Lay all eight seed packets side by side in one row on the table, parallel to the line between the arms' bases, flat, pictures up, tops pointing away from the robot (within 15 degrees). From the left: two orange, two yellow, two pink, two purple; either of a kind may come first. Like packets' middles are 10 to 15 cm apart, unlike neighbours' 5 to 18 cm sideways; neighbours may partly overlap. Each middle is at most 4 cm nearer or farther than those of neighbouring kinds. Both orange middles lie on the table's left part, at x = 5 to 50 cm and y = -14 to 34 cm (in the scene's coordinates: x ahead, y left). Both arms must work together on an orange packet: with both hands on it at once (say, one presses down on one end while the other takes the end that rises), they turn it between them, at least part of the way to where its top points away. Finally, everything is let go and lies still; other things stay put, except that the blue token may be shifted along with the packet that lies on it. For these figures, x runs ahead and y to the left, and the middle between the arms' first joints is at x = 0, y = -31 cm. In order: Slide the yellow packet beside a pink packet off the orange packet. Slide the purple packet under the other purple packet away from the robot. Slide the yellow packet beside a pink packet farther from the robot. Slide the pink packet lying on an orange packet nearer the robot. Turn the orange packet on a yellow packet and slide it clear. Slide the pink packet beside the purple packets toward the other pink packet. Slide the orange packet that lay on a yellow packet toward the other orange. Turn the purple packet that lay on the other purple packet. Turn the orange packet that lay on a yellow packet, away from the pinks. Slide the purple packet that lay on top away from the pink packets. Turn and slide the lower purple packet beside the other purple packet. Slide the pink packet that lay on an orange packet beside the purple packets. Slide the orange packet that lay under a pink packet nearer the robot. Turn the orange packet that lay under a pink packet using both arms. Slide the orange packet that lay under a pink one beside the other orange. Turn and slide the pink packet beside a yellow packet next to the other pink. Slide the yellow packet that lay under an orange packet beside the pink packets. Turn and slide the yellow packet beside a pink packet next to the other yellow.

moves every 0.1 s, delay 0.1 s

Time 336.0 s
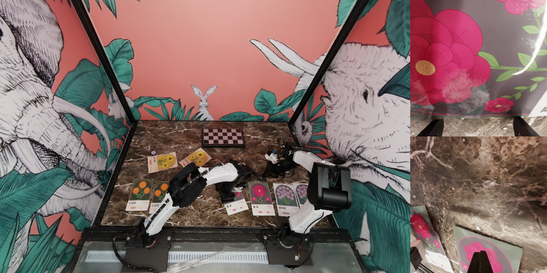C550 R584707357452588504588548496000 L525719333480598491526497404069

L519503512502524501500
L521503509502520501500
L520503505501514501500
L518503503500509501500
L510503502500505501500
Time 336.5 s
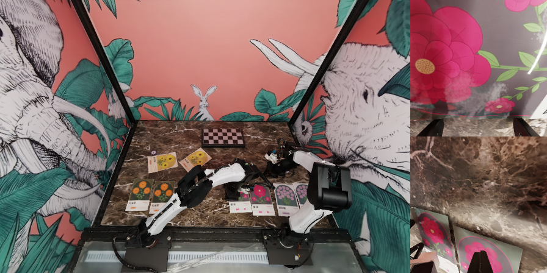C550 R584707357452588504588548496000 L533719337479598498504499400069

L504503501500503501500
L498501501
L495500501
L495487501
L495473501
L486470512502496500521
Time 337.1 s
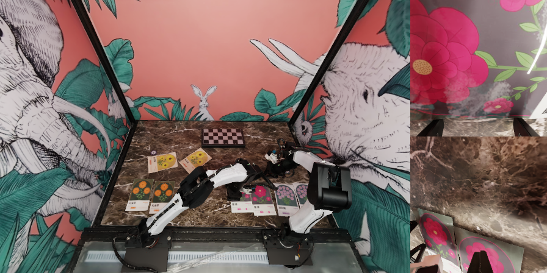C550 R584707357452588504588548496000 L534719337478597498502499400069

L479469525505490499521
L477472528506488498512
L471475537508483498500
L470480539509482497500
L474483535509483497500
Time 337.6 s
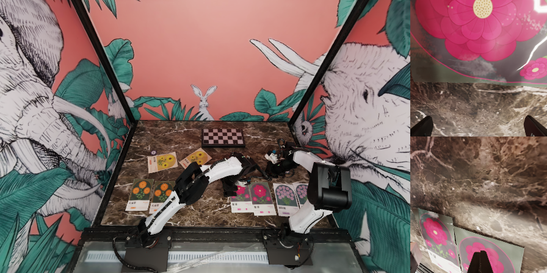C550 R584707357452588504588548496000 L527714344477597498514501401089

L475485537511483496500
L476485540512482495500
L478484537511483495500
L477483540512482494500
L476484541512482494500
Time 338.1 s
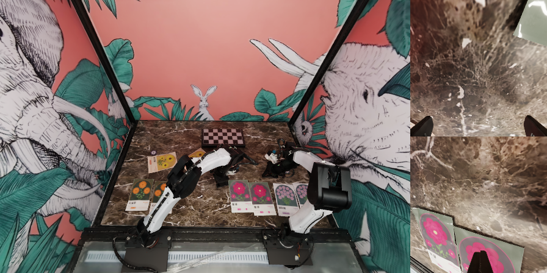C550 R584707357452588504588548496000 L516714355477597500535508407089

L478484537512483495500
L477484540512482495500
L475484541512482495500
L477484538511483495500
L474484540512482495500
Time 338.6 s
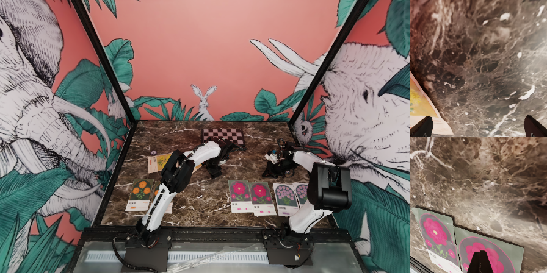C550 R584707357452588504588548496000 L507714368480598503555514418089

L473484541512481495500
L476483538512483495500
L475483540512482495500
L475483542513482495500
L478483541512483495500
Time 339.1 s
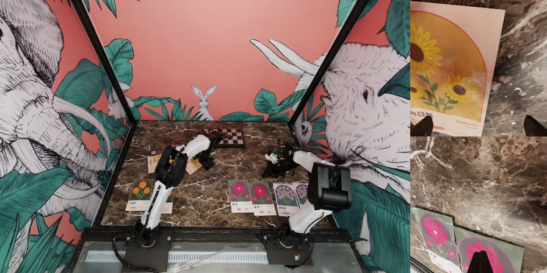C550 R584707357452588504588548496000 L496714379482598505572517433089

L476484544513482495500
L474487545512481496500
L476492541510483497500
L483496529511470496500
L490498517511457494500
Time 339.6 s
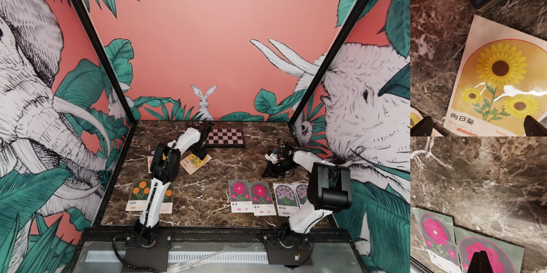C550 R584707357452588504588548496000 L486711393485598513588519457089

L496497510512445492500
L498497508513439491500
L498498508513436491500
L498498508514434491500
L492502515512447492500
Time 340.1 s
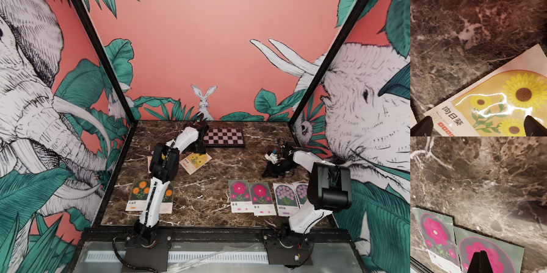C550 R584707357452588504588548496000 L486711393485598513598513517089

L487505521510461494500
L484507525508474496500
L483507526507482497500
L485504524507487498500
L489500520506491498500
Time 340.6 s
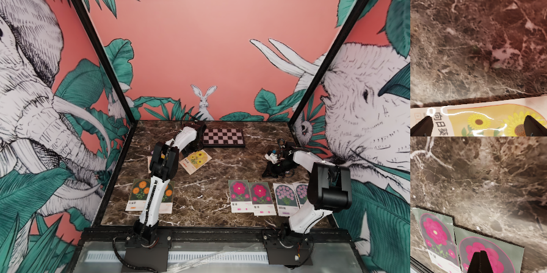C550 R584707357452588504588548496000 L483715397485598514583505555089

L493501517506493499500
L495502515506494499500
L494505513505494499500
L493507512504494499500
L491510510503494500500
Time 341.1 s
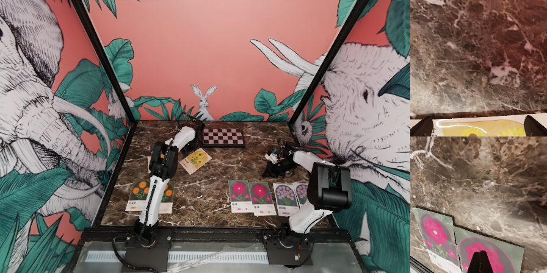C550 R584707357452588504588548496000 L482716401486597517579500561089

L491509507502495500500
L492507506502496501500
L493504505502497501500
L494503506
L493503505
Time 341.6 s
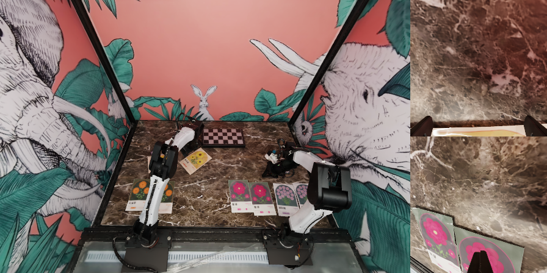C550 R584707357452588504588548496000 L482717402486597518577499564089

L493503504
L493502504
L494502503
L496501502
hold
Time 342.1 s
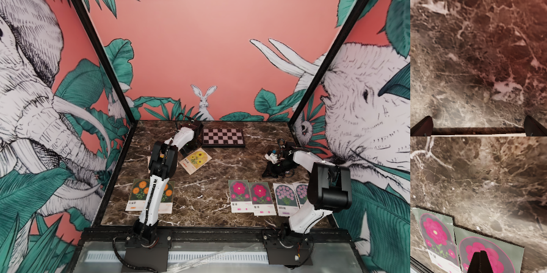C550 R584707357452588504588548496000 L480718402486597519576499565089

hold
hold
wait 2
L501504500
L501509500500500499500
L503508496500499499500
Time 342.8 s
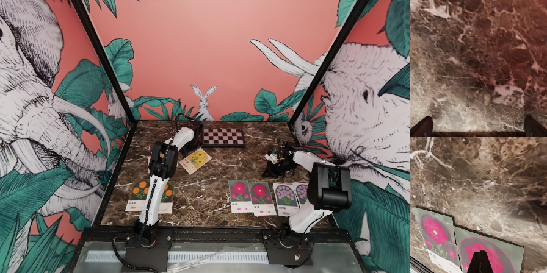C550 R584707357452588504588548496000 L480719403485597519576499565089

L506505493
L509503489499497499500
L511503484498495499500
L516503480498496499500
L521503474497497498500
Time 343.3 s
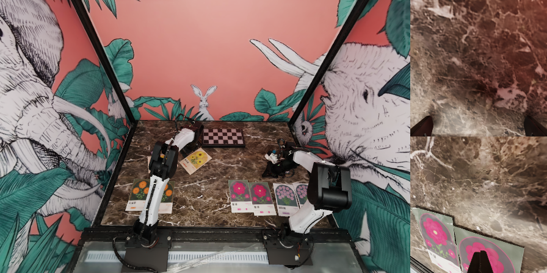C550 R584707357452588504588548496000 L480719403481596522573499568089

L527503468496499497500
L532503464495500496500
L536503460495501495500
L538503458495501495500
L539503456494500495500
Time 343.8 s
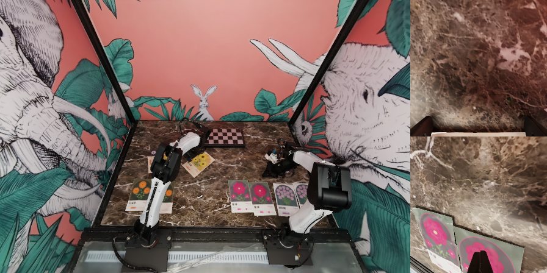C550 R584707357452588504588548496000 L487719395479595523572499569089

L540503456494500495500
L539503455494498494500
L538503454494497494500
L533503457495492493500
L528503461496487493500
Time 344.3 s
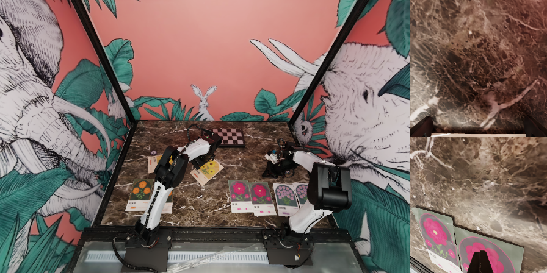C550 R584707357452588504588548496000 L500719382479595524572499569089

L522503465495482493500
L518503468494479493500
L519504469493481494500
L522504470492485495500
L523504473493490497500
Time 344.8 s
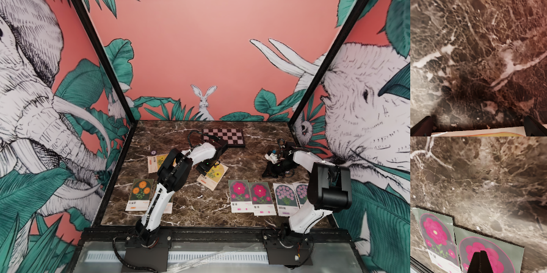C550 R584707357452588504588548496000 L506719375479596520558496581089

L520504477494494498500
R490503506500505495540 L513504482495497498500
R480505511499510489540 L508504486495498499500
R469505518500513486540 L503503490495499499500
R464501524502515484523 L501502492495499499500
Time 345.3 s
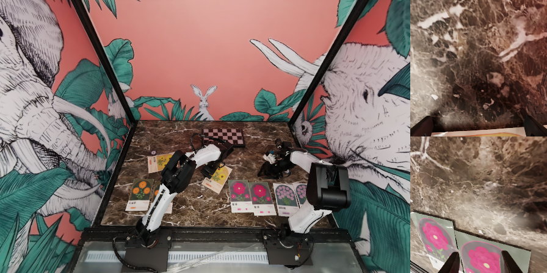C550 R578709357458591502590542491046 L510719371479596518553496585089

R471498528504517486516 L500501492495500499500
R472496532506518486505 L500491492495500499500
R471494537507519486500 L501481492495500499500
R471496535506518487500 L502475492495500499500
R469497533506518487500 L488474495496497498473
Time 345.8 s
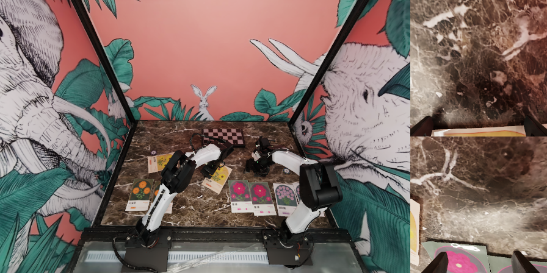C550 R565710362473596507594528481062 L510718371479596516553497585089

R470497532506519487500 L471478495496493498473
R471495532507518487500 L461480495496491498485
R470495530507518487500 L456478499498489497500
R471496528507518487500 L459478501500489496500
R472496525507517487500 L463482500500490496500
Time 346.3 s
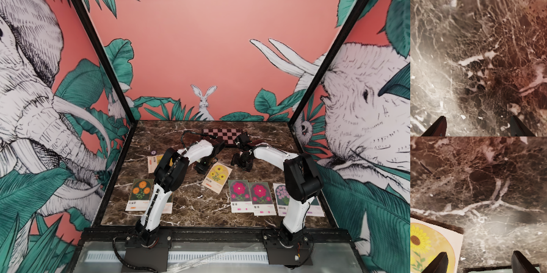C550 R551710372488598514593516467062 L498715371476597510544501590063

R473502524507517487500 L463486501501490496500
R474507522507518486500 L463487502501490495500
R476511521507517486500 L464487502501491495500
R486512516507515488500 L464486504502491495500
R495511511506512490500 L464486504502492496500
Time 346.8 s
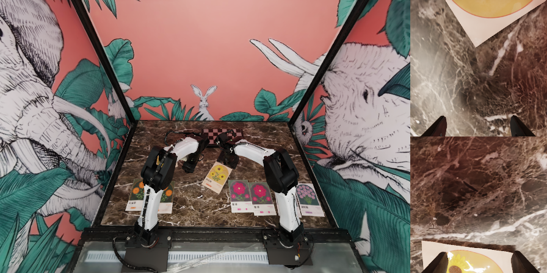C550 R537714379503598519588506453062 L480714372475597506529502596063

R502508509506510492500 L465487503502492496500
R501503509506507494500 L464487503502493496500
R501499509506505496500 L463487503502493496500
R500498507505503497500 L464487503501493496500
R499498507505502497500 L463487504501493497500
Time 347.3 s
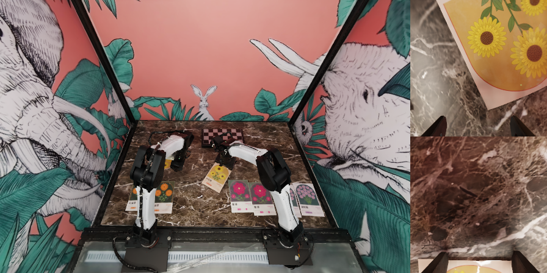C550 R537718380511597520584502446062 L463713374475597503514501599063

R498498507504501497500 L463488503501493497500
R498498506504501497500 L464488502501494497500
R498498505504501498500 L463488502502494497500
R499498503 L462487503502494497500
R500498503 L464487503502494498500
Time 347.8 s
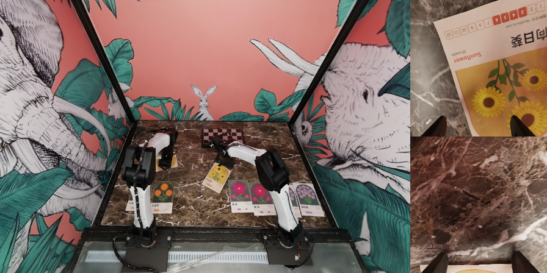C550 R536718381514596523584501445062 L446713376475597499499501600063

R500498503 L463488504502493498500
R499499502 L463487505502493498500
R499499502 L464487507503494498500
R499499502 L466493507502494499500
L473500505501496499500
